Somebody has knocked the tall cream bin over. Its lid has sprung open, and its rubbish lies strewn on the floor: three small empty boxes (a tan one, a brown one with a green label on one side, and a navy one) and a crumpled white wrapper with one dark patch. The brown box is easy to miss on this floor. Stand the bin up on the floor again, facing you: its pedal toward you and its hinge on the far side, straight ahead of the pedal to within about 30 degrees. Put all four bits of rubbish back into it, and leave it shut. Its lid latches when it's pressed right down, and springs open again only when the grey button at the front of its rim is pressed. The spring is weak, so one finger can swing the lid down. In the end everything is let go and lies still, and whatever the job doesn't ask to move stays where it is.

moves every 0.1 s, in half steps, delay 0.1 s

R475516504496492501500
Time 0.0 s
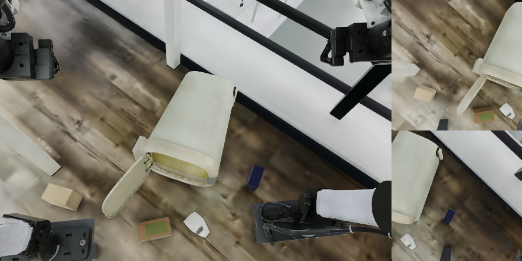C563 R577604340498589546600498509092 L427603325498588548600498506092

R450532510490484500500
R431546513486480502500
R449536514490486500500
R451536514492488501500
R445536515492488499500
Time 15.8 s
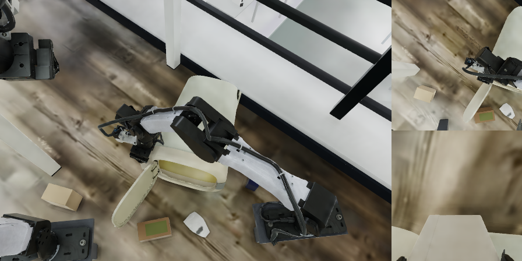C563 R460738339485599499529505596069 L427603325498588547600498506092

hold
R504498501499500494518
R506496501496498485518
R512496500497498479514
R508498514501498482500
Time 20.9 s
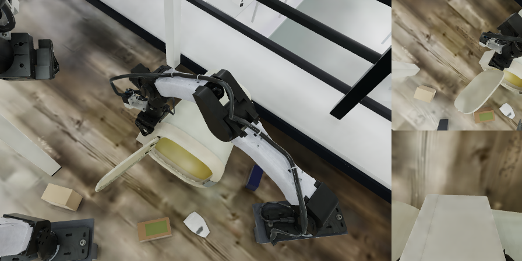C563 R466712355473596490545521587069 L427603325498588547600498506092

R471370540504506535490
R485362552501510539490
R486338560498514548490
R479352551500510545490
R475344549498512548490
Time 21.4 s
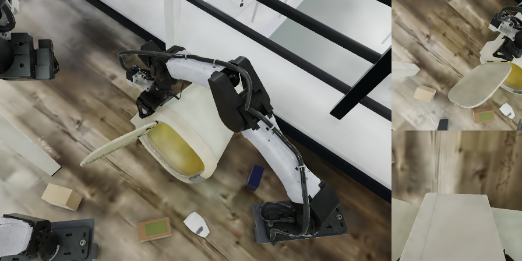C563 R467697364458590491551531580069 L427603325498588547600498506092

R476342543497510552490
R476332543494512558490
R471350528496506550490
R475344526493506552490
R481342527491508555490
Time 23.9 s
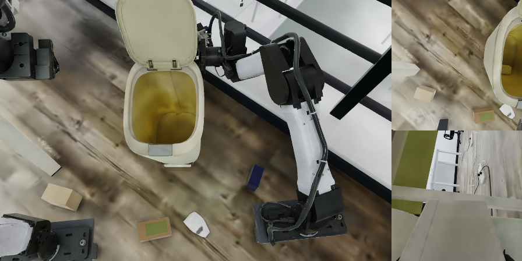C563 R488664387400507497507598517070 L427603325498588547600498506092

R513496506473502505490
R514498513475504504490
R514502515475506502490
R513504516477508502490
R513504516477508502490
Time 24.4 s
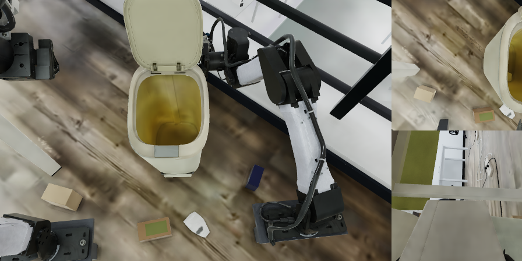C563 R490666386400503494503600509070 L427603325498588547600498506092

R509498518479510503490
R507494519480510501490
R505492519482510501490
R505490521484510501490
R505490521486510500490
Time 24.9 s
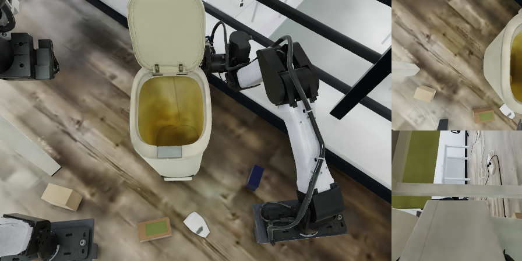C563 R491667385400502493502600506070 L427603325498588547600498506092

R504492523484512499490
R502490523486512500490
R501490518488510500490
R500492514492508501490
R499490508
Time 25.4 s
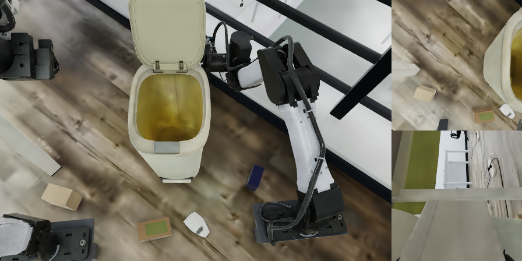C563 R492668387400502496502600501070 L427603325498588547600498506092

R499492504
R500494502
R500494500
R500494500
R500494500
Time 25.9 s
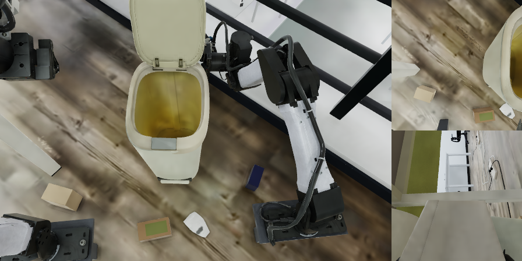C563 R492667388400502498502600499070 L427603325498588547600498506092

R500496500
R500496500
R500496500
R500496500
R500496500
R500496500
R500496500
R498516498502494502490
R497532495502492502490
R497548495498490502490
R497550495492494501490
R497548495490494500490
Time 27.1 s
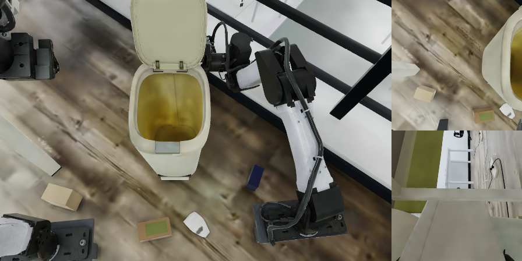C563 R491670387400500494499600503070 L427603325498588547600498506092

R496540497490496500490
R496534501492498501490
R495532505494500499490
R495534507492502499490
R495534507494502499490
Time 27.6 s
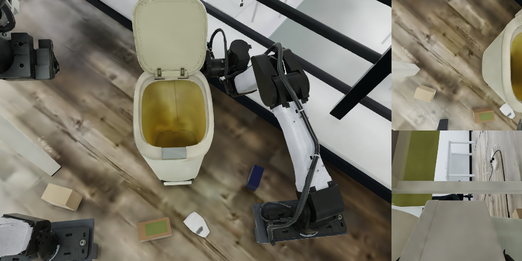C563 R491674386401499489499600502070 L427603325498588547600498506092

R497538506492504499490
R497538506492504499490
R497530506494504499490
R497524508494504499490
R497520508496504499490
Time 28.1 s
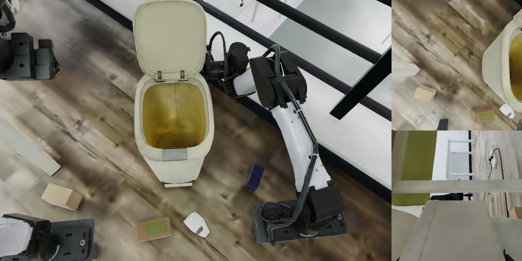C563 R491677386401499489499600501070 L427603325498588547600498506092

R497518508496504499490
R497520508496506499490
R497520506494506499490
R497520506496506499490
R497516504
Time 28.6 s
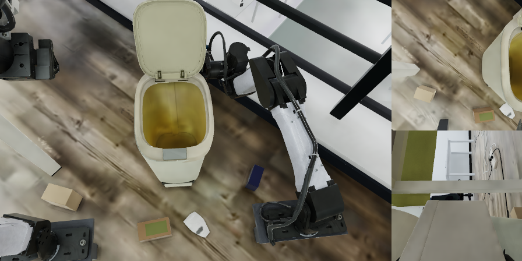C563 R491677386401499489499600500070 L427603325498588547600498506092

R498512502
R498508500
R498506500
R498504498
R498504498
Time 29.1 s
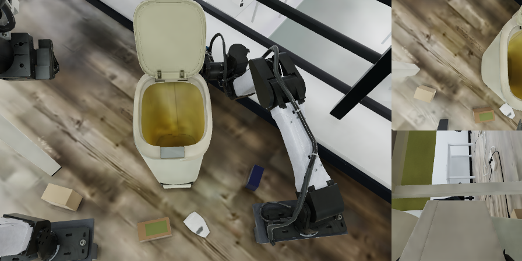C563 R491679387400499492499600498070 L427603325498588547600498506092

R498504498
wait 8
R500502500502500500524
R500502500502500500524
R502502498502498500517
R501504494
R501502494
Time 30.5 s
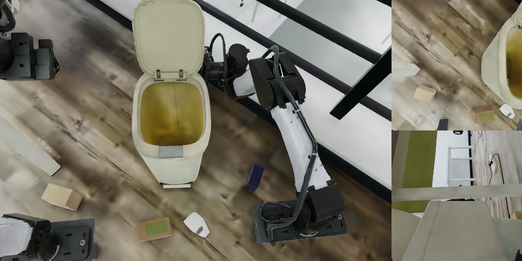C563 R491678388400499493499600498091 L427603325498588547600498506092

R501504492
R525502510
R548500526
R571494534500502498500
R587494535498508498500
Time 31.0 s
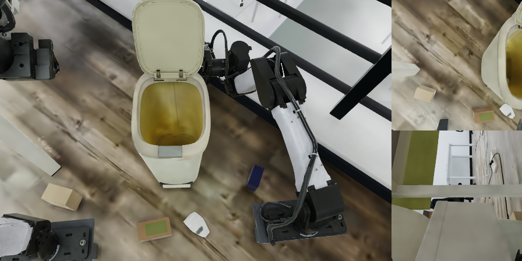C563 R496677391400499492499600501091 L427603325498588547600498506092

R581490526500510498500
R575474503507514497500
R570460480509518495500
R573436474519522493500
R552432491525518496500
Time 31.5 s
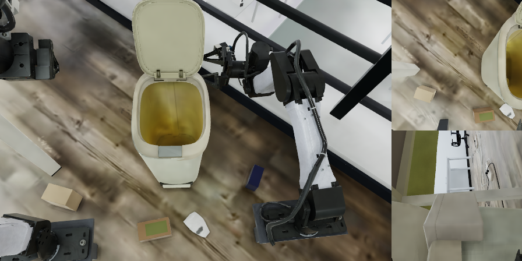C563 R511679391400501502501600494091 L427603325498588547600498506092

R546432481532518493500
R541444460526520488500
R546442443527522484500
R538442466531518487500
R529442462535512486500
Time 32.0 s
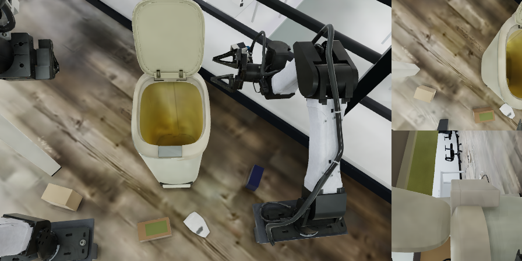C563 R521668383402508515508600504091 L427603325498588547600498506092

R520452445529510483500
R515452423530508479500
R513454447531506483500
R505456446536502482500
R497466433530500481500
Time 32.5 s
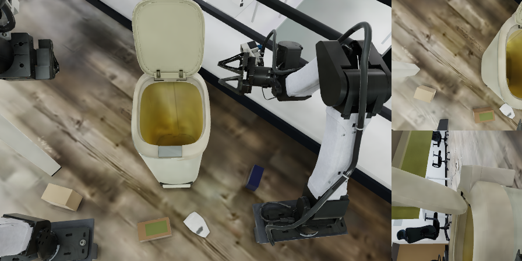C563 R523661373403516520518598512091 L427603325498588547600498506092

R492462417530498479500
R492464440529496483500
R484468436529492483500
R480478426525490482500
R473476410528486480500
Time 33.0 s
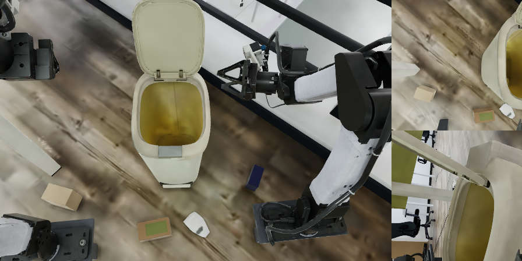C563 R522655361405524521529593524091 L427603325498588547600498506092

R479476432527488484500
R479480434527486484500
R479488423523484482500
R473486408526482480500
R481486436525486486500
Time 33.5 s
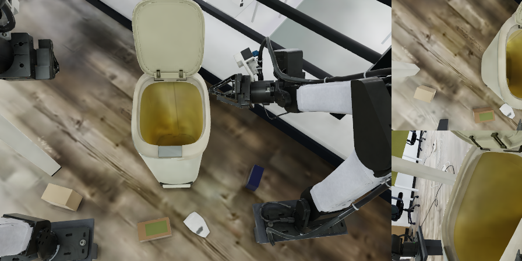C563 R516651346407533515536586537091 L427603325498588547600498506092

R481492436522484488500
R479502423519482485500
R475500410521478483500
R475496410525476484500
R477502411525474482500
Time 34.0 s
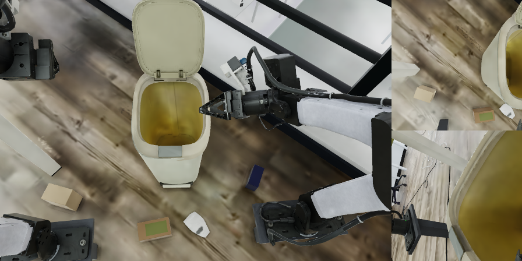C563 R509647331409541507538575554091 L427603325498588547600498506092

R480508417523476484500
R480514417523474484500
R480518415521472481500
R485522422519474483500
R486526427519474483500
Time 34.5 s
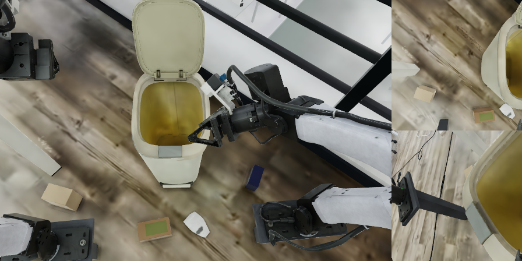C563 R502648315414550495533563570091 L427603325498588547600498506092

R485532422519472481500
R489530431515476482500
R491534436517474481500
R487542433518472479500
R489534445515476482500
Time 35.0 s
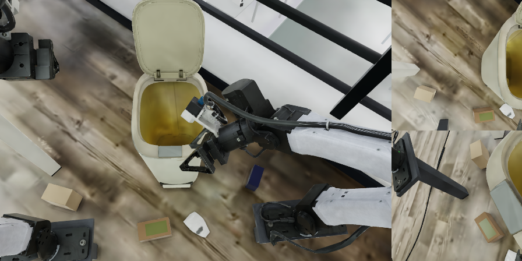C563 R498652302421560485526554580091 L427603325498588547600498506092

R488544451514476480500
R484550451516474476500
R485542459514478480500
R481544466516478478500
R479552466518476477500
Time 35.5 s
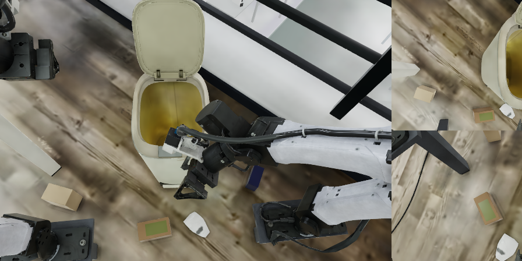C563 R494662290434572477517545588091 L427603325498588547600498506092

R483546471516478480500
R486554473516480478500
R482558475519478475500
R484554475516480478500
R485560481518480477500
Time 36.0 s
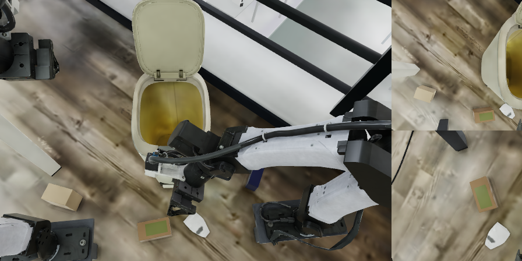C563 R489675283453584474509534594091 L427603325498588547600498506092

R483564483520480477500
R485560483520480479500
R488566486520480477500
R483570491522480477500
R483570491520482479500
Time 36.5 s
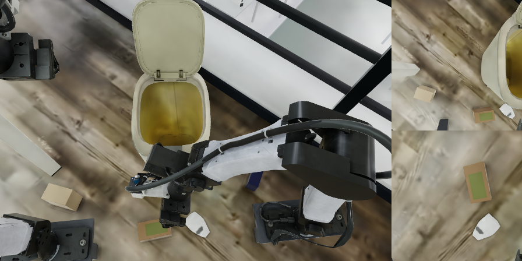C563 R484688279469593479500522597091 L427603325498588547600498506092

R487574494522482479500
R485576495522482479500
R482580497524480478500
R494554499517486485500
R494554501516488487500
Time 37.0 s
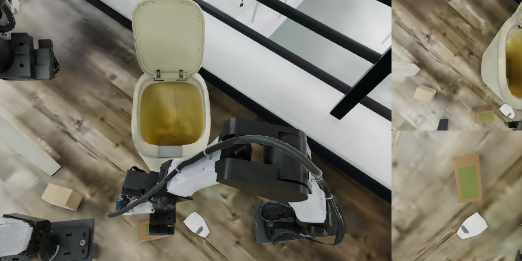C563 R480704277484598488491511599091 L427603325498588547600498506092

R489562504518488487500
R486576502519486485500
R498564500516488487500
R500552502514490492500
R495544503509492495500
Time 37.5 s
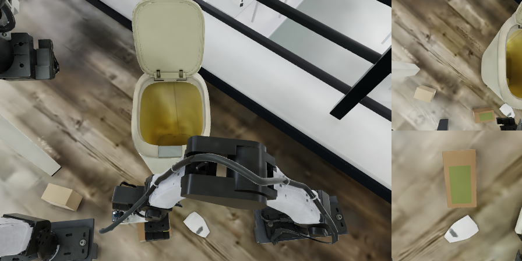C563 R477716277491599495486504599091 L427603325498588547600498506092

R495542503507494495500
R500540500507494495500
R500532498505494497500
R500526498505494497500
R502522498505496497500
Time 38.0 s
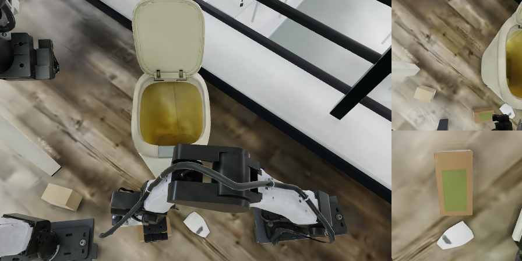C563 R476723277493600498484501599091 L427603325498588547600498506092

R502522498
R502522498
R502522498
R504516499
R505510497
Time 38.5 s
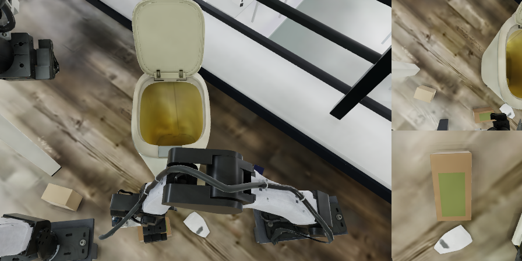C563 R475727278494600499483500599091 L427603325498588547600498506092

R505506497
R505506497
R507506497
R507506497
R507506497
R506504499
R504502499
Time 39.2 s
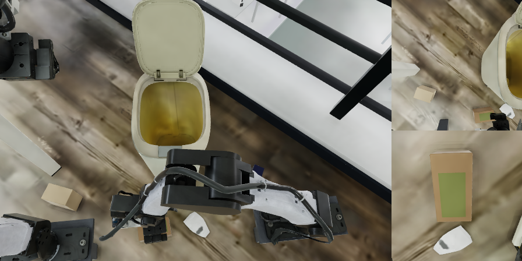C563 R475728277494600500482499598091 L427603325498588547600498506092

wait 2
R506530499500498502500
R511560498499496504500
R525584496498496502500
R535568496
R531566495496498497500
